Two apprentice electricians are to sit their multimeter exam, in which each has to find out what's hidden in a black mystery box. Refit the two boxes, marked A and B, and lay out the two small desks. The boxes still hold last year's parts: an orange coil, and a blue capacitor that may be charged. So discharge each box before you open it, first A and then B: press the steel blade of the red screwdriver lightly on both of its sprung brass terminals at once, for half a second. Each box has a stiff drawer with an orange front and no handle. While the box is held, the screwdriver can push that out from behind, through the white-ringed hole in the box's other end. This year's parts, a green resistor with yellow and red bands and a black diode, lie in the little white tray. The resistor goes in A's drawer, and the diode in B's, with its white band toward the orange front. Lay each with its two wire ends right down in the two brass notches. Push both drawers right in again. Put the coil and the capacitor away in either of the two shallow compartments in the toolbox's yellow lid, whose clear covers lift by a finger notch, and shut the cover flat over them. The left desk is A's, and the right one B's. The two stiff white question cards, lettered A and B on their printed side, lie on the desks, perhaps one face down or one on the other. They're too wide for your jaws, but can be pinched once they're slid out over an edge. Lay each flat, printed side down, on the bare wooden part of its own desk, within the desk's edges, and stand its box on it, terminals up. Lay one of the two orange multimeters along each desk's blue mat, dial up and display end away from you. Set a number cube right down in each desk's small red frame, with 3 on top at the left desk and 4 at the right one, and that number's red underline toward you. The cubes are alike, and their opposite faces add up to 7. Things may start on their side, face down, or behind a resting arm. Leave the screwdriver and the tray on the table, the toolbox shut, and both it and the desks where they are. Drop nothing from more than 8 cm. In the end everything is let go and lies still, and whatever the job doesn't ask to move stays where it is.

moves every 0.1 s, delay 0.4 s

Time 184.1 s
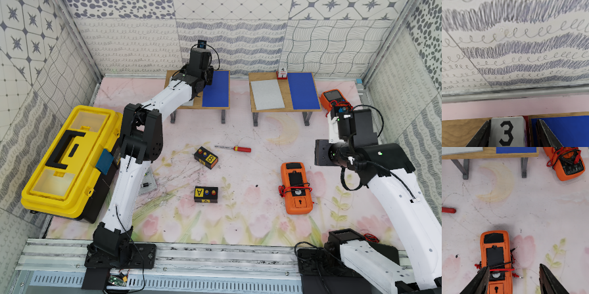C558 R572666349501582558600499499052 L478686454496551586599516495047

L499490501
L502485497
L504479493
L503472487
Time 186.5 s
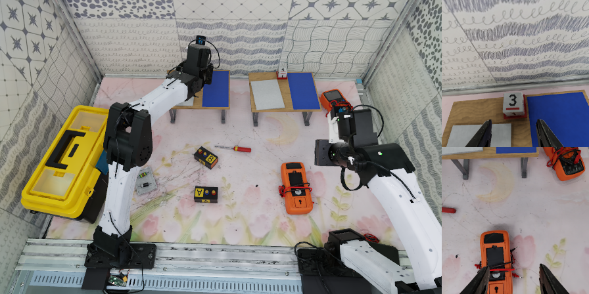C558 R572666349501582558600499499052 L478672443497550587599515495047

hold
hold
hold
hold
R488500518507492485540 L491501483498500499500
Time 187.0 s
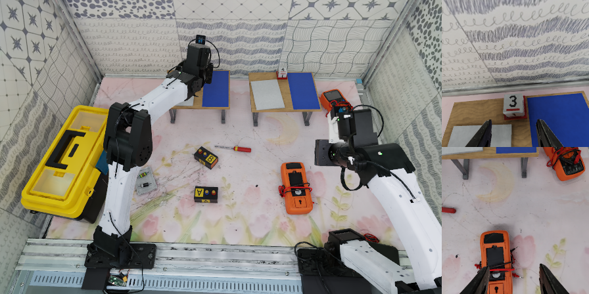C558 R572666349501582558600499499052 L478671443497549587599515495047

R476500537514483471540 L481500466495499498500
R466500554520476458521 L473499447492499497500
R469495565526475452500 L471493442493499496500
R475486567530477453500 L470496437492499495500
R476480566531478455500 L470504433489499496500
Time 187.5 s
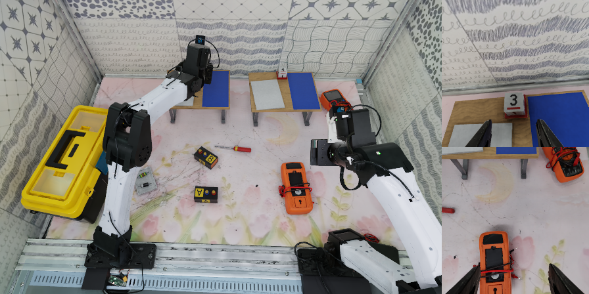C558 R568668351504580560599490508091 L476673439496552585599516495047

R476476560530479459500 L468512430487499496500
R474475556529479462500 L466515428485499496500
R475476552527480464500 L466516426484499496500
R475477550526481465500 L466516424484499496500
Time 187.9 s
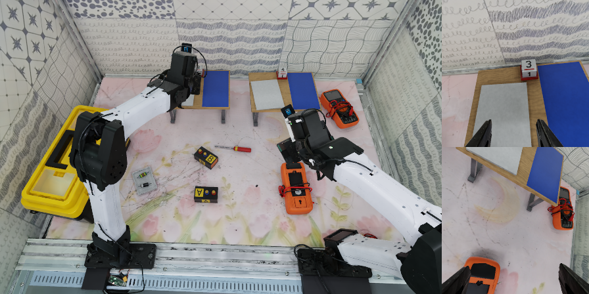C558 R557673371517562577574441532091 L466665416498557582599511495047

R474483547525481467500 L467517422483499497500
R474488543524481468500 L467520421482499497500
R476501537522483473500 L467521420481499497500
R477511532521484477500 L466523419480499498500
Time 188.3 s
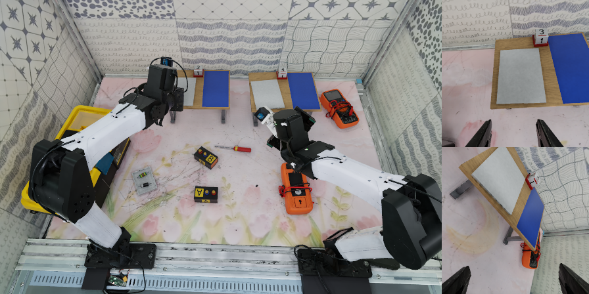C558 R552674384517544588543416533091 L456663397499563577600507495047

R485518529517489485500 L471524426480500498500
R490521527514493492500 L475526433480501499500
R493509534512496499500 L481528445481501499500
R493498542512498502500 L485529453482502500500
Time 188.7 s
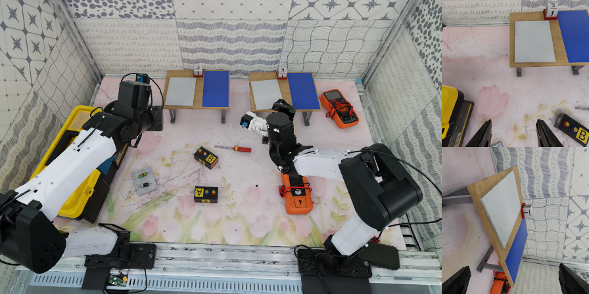C558 R545681396510528595509404527091 L444660374501570572600502497047

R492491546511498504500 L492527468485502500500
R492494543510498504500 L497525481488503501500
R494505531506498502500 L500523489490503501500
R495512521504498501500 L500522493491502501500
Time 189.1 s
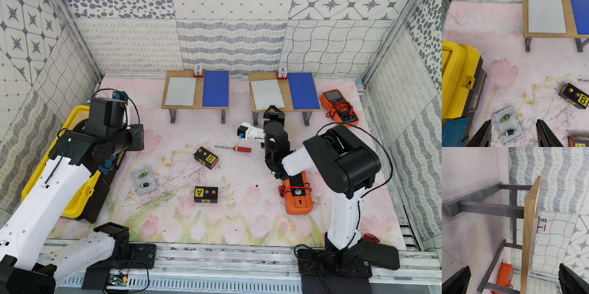C558 R544694406507523597499403523091 L435660357501576565600499499047

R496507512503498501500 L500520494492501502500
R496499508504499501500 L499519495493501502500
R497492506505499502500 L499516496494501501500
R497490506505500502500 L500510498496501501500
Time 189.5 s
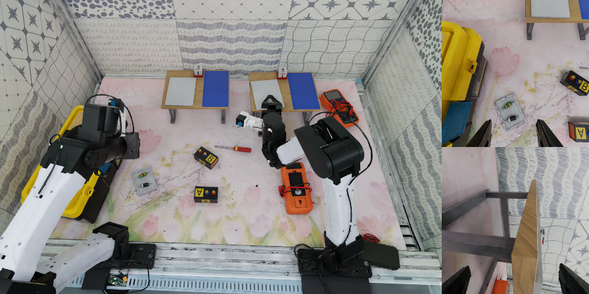C558 R543697415507520598500402520091 L435661354502578562600498498047

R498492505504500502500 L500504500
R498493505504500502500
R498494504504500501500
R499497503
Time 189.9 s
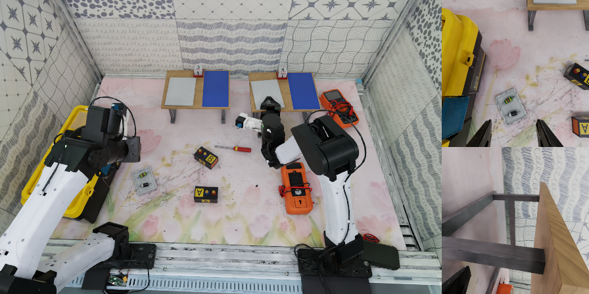C558 R543698416506519598500402520091 L435665353502582558600500497047

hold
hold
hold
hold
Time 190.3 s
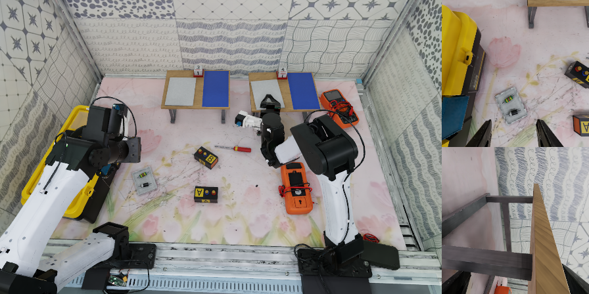C558 R542696417506516599501401516091 L435666353502582557600500497047

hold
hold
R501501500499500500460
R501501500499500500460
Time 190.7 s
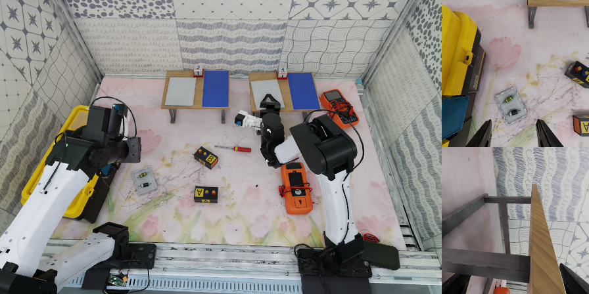C558 R542696417506515599501401515091 L435666353502582557600500497047

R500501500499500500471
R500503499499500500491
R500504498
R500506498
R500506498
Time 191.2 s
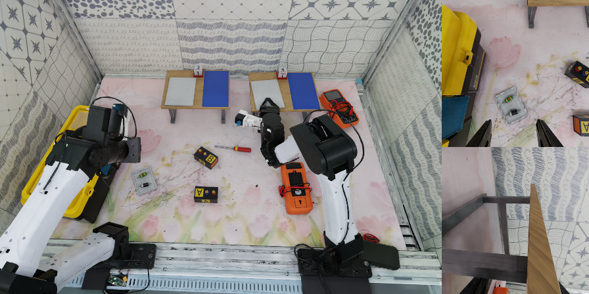C558 R542695418506514599501401514049 L435666353502582557600500497047

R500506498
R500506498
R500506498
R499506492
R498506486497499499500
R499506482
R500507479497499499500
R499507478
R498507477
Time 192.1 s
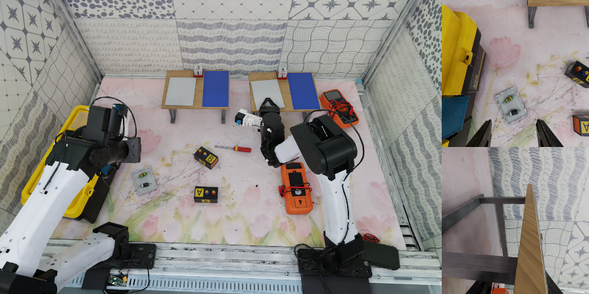C558 R542695417505513599502401513044 L435666353502582557600500497047

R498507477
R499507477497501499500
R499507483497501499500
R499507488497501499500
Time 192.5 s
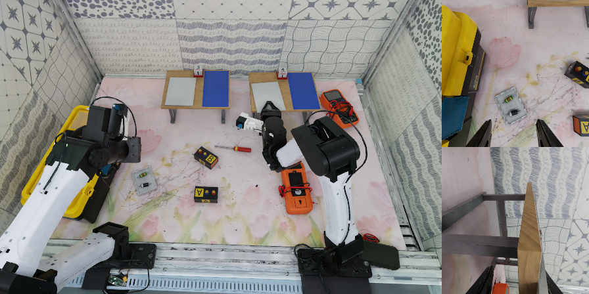C558 R543695412504513599502401513044 L435666353502582557600500497047

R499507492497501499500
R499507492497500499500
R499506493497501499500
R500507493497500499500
